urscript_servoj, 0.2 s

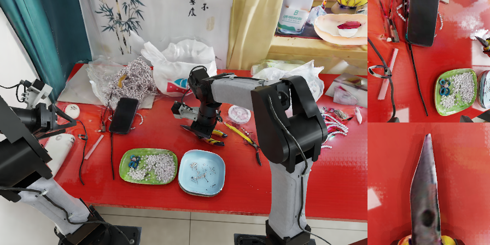R joints 29 115 80 -46 0 -41, 350 -32 20, 11 8 -99, 93 -36 8, 43. L joints 49 95 76 -83 43 46, 250 348 160, 41 -56 -72, 0 -79 62, 53. Camera -120 3 699, 60 4 -80, 6 -100 0
servoj([0.5000, 2.0088, 1.3998, -0.8097, -0.0030, -0.7123]) # right
rq_move(135) # right
servoj([0.8553, 1.6565, 1.3287, -1.4457, 0.7585, 0.8034]) # left
rq_move(109) # left

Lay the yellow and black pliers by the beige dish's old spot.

servoj([0.5176, 2.0042, 1.3697, -0.8108, 0.0097, -0.6875]) # right
rq_move(255) # right
rq_move(107) # left
